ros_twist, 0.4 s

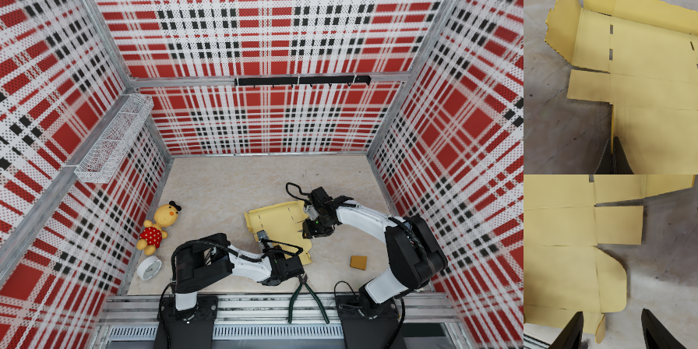R 243 -147 59, 2 25 -97, 22 -94 -24, 53. L 201 19 29, 75 5 -66, 25 -94 22, 2. Camera -123 35 884, 64 1 -77, 0 -100 -2

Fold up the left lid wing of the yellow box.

right_twist: {linear: {x: -0.001, y: -0.003, z: -0.038}, angular: {x: -0.01, y: 0.01, z: 0.00}}
right_gripper: {position: 0.054}
left_twist: {linear: {x: 0.000, y: 0.001, z: 0.000}, angular: {x: 0.00, y: 0.00, z: 0.00}}
left_gripper: {position: 0.000}
